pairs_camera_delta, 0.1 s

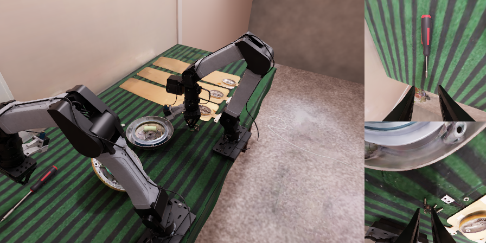R 38 12 1037, 1 78 62, -8 -62 78, 23. L -489 167 713, -28 70 65, 88 46 -12, 46. Camera 700, 0 -78 -63

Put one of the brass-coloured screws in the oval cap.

R: position x=-3 y=+12 z=+11 rotation rx=+0.5 ry=-0.7 rz=+0.8 grip=-1 | L: position x=+0 y=+0 z=+0 grip=-1
